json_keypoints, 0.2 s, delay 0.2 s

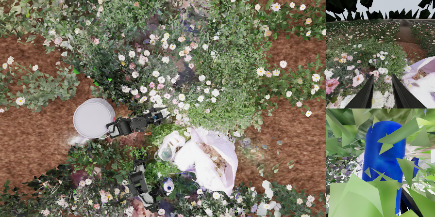R 211 -288 116, 80 42 -42, -50 86 -11, 65. L 185 228 565, 92 34 -20, 35 -94 0, 36. Camera 126 266 2015, 2 -2 -100, 100 0 2
{"right": {"points": [114.4, -338.7, 166.6, 232.3, -324.4, 121.0, 189.6, -251.9, 111.9]}, "left": {"points": [74.9, 187.0, 589.0, 194.7, 202.1, 564.4, 175.2, 254.3, 564.7]}}

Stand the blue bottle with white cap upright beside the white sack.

{"right": {"points": [111.7, -344.3, 141.6, 227.3, -321.7, 98.2, 190.2, -258.4, 94.5]}, "left": {"points": [74.9, 187.0, 589.0, 194.8, 201.8, 564.1, 175.0, 254.7, 564.5]}}
